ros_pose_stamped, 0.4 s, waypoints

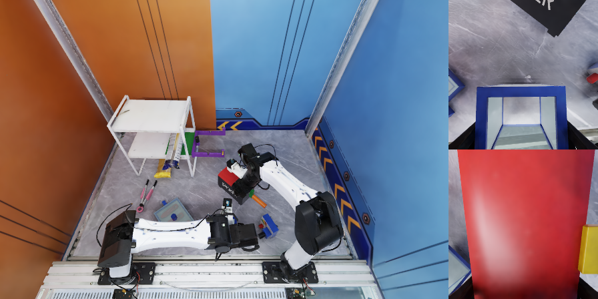R 298 -142 123, 16 22 -96, 71 -70 -4, 78. L 131 -67 112, 49 -5 -87, -11 -99 0, 78. Camera -125 -63 879, 64 0 -76, -1 -100 -1
right_pose: {position: {x: 0.2978, y: -0.1418, z: 0.1235}, orientation: {x: -0.915, y: -0.380, z: -0.115, w: 0.071}}
right_gripper: {position: 0.0780}
left_pose: {position: {x: 0.1312, y: -0.0670, z: 0.1119}, orientation: {x: 0.965, y: -0.052, z: 0.257, w: 0.011}}
left_gripper: {position: 0.0783}

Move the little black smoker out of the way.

right_pose: {position: {x: 0.3061, y: -0.1827, z: 0.1199}, orientation: {x: -0.977, y: -0.168, z: -0.126, w: 0.022}}
right_gripper: {position: 0.0366}
left_pose: {position: {x: 0.1308, y: -0.0676, z: 0.1110}, orientation: {x: 0.965, y: -0.049, z: 0.258, w: 0.015}}
left_gripper: {position: 0.0368}
